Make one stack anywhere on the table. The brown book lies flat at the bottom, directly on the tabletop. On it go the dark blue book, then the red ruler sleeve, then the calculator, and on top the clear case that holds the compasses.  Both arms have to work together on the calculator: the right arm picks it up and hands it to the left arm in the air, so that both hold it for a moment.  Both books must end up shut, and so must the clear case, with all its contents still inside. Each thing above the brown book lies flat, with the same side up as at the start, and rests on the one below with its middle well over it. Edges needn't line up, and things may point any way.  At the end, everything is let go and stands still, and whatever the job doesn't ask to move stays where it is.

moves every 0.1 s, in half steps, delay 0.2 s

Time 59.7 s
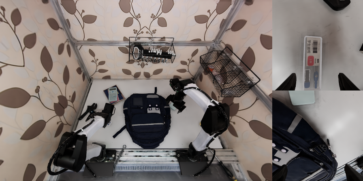C550 R567686358493600493567500426092 L435706349467585541543475587067

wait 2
L492524504486502504500
L485548509472502506500
L481564511463502509500
L480566509461504507500
L486550504471504505500
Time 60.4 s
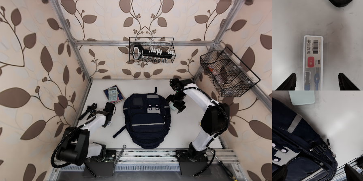C550 R567686358493600493567500426092 L435710350466587534544482588067

L492540501479504504500
L494530495485502503500
L493524492486502502500
L493516492489502501500
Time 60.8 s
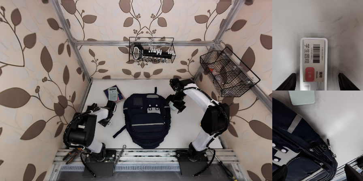C550 R567686358493600493567500426092 L433718351464590523545496589067

L493512492492502501500
L493512489492500501500
L492512488492500501500
L492512488492500501500
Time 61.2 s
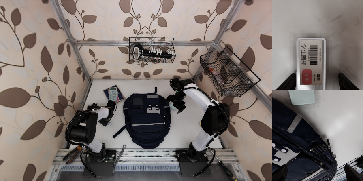C550 R567686358493600493567500426092 L434719352464591522546497589067

L494512488493500502500
L497510488494500501500
L497510488
L497510488
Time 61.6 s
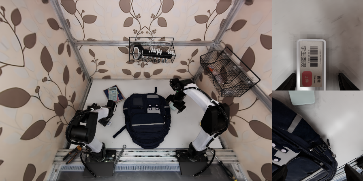C550 R567686358493600493567500426092 L433719352464591521546498589067

L497510488
L497510488
L497510488
L497510488
L497510488
L497510488
L497510488494498501460
L497510488494498501460
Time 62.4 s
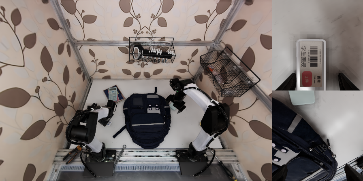C550 R567686358493600493567500426092 L433719352464591521546498589067

L501510493497498498478
L503502492497498498487
L503492492497498498488
L503482492498498499487
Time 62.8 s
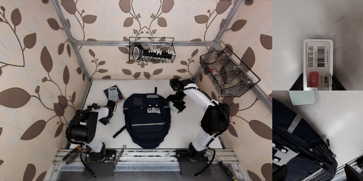C550 R567686358493600493567500426092 L432719352463591520546500589039

L503432492
L504384495
L502390501
L501424498
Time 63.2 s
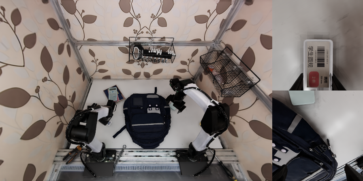C550 R567686358493600493567500426092 L433716351463591517546503589039

L496474482
L498490480
L499488492
L500488497
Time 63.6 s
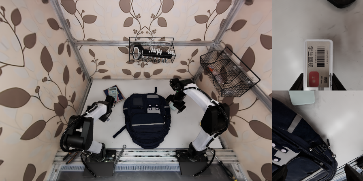C550 R567686358493600493567500426092 L433706352463591518546501589039

L502486501
L502486504
L501488506
L501492506
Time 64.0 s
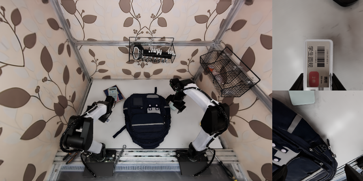C550 R567686358493600493567500426092 L433706350463591516546502589039

L501496506
L499496504
L499496504
L499496504
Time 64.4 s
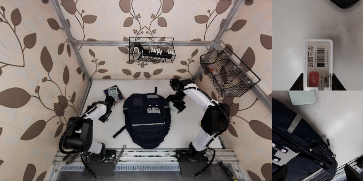C550 R567686358493600493567500426092 L433705350463591518545501589039

L499498504
L499498504
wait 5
L509488543497526500490
L520476585494552501490
L530470620492572501490
L535478627488580498490
L532488620488572498490
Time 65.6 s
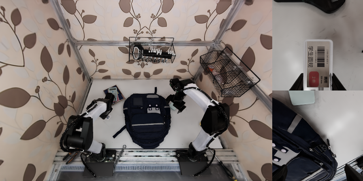C550 R567686358493600493567500426092 L434700359465591523555500583039

L529492618492560497490
L529498618494552495490
L530504620494546495490
L531512622494546495490
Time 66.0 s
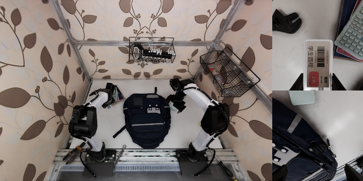C550 R567686358493600493567500426092 L437696377471591530576503564039

L532520620492546494490
L531528619494544495490
L530530623497544495490
L523542603502530494490
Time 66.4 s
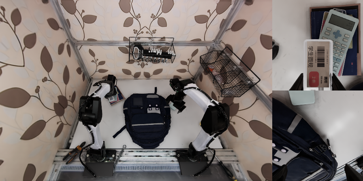C550 R567686358493600493567500426092 L442695400479591536589502546039

L517550582507518495490
L509560543502508494490
L506558525502504494490
L506546512499502494490
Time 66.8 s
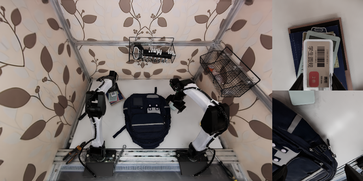C550 R567686358493600493567500426092 L444698415484591539594502535039

L504542501497502495490
L504540498497502495490
L502540497497502495490
L503536500497502495490
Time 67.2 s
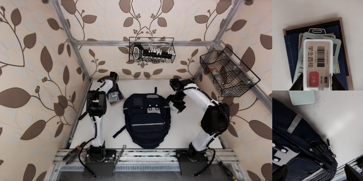C550 R567686358493600493567500426092 L444703417484591539594502535039

L503530502497502495490
L505528504497502495490
L505528504497502495490
L503526502
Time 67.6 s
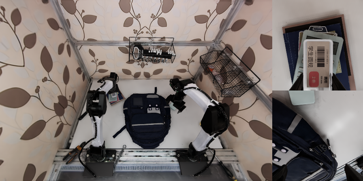C550 R567686358493600493567500426092 L444704416484591538594502535039

L503514502
L503504502
hold
hold
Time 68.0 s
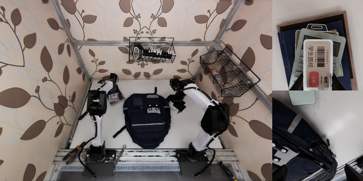C550 R567686358493600493567500426092 L444707416486592537594500535039

L500504497
L500502497
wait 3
L501498498500500500528
L500496500500500500528
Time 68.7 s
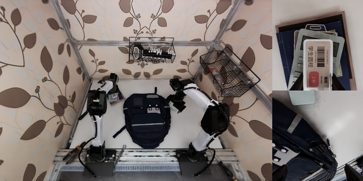C550 R567686358493600493567500426092 L445707417487592537594500534039

L500494500500500500520
L500490500
L501478498503500500500
L502468497506500499500
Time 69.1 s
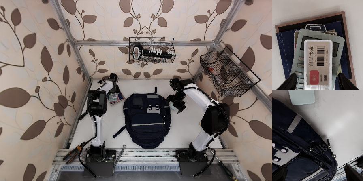C550 R567686358493600493567500426092 L445707417487592537594500534066

L504444488510500500500
L509422479514500498500
L518392461517500498500
L523368452520500498500
L533368432517500498500
L540380414511498499500
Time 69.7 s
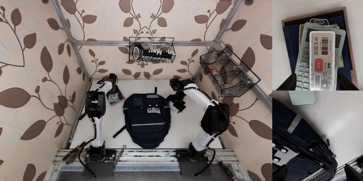C550 R567686358493600493567500426092 L444705413487592537594500534066

L529420431504496501500
L511452457502494501500
L498476480500494503500
L494486485500494503500
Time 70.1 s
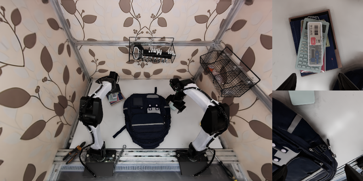C550 R567686358493600493567500426092 L451687403489589544595496531066

L496484489503494502500
L495482491503494502500
L495480493504496501500
L498476496
